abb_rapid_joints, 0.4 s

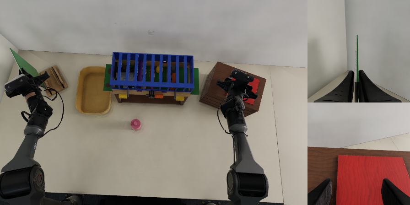R joints -1 114 -87 -55 27 60, 548 -381 185, 70 -38 -60, -38 -91 13, 60. L joints 14 109 -68 -42 -33 33, 510 508 242, 80 58 -18, 58 -81 0, 4. Camera 195 -3 1002, 28 -2 -96, 5 -100 3
T_ROB_R: MoveAbsJ [-1.0,114.2,-87.2,-54.5,27.1,60.1], vmax, fine, tool0;
T_ROB_R: g_MoveTo 60.1;
T_ROB_L: MoveAbsJ [13.5,109.2,-67.6,-41.7,-32.7,33.2], vmax, fine, tool0;
T_ROB_L: g_MoveTo 3.8;

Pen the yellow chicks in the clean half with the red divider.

T_ROB_R: g_MoveTo 60.2;
T_ROB_L: MoveAbsJ [13.6,108.7,-66.9,-41.9,-32.6,33.2], vmax, fine, tool0;
T_ROB_L: g_MoveTo 0.0;
